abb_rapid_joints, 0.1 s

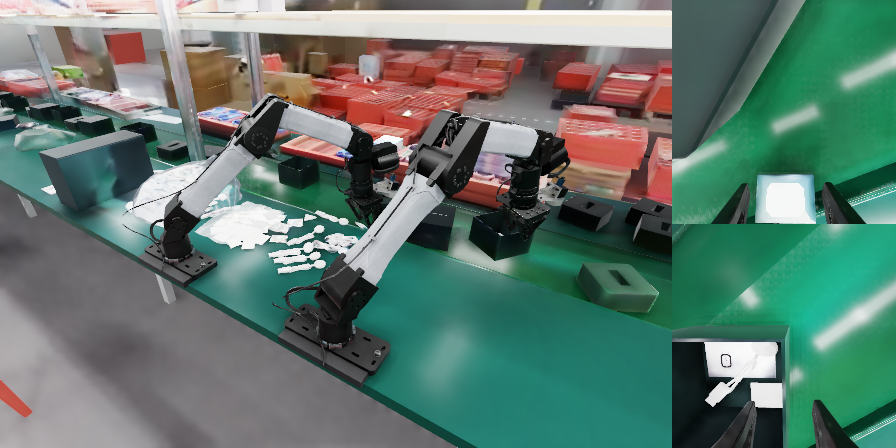R joints -24 138 123 -61 -1 13, 483 -448 65, 24 -9 -97, -60 -79 -8, 42. L joints -37 139 116 -59 -2 -11, 405 -64 12, 12 -5 -99, -44 -90 -1, 54. Camera -393 -500 545, 71 48 -52, 55 -83 -1
T_ROB_R: MoveAbsJ [-24.3,137.7,123.5,-60.9,-0.8,13.2], vmax, fine, tool0;
T_ROB_R: g_MoveTo 42.2;
T_ROB_L: MoveAbsJ [-36.7,139.4,115.7,-59.2,-1.9,-11.0], vmax, fine, tool0;
T_ROB_L: g_MoveTo 53.6;

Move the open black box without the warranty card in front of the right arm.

T_ROB_R: MoveAbsJ [-24.3,138.6,121.5,-58.4,-0.8,13.4], vmax, fine, tool0;
T_ROB_R: g_MoveTo 43.0;
T_ROB_L: MoveAbsJ [-36.4,140.0,113.1,-55.6,-1.4,-10.7], vmax, fine, tool0;
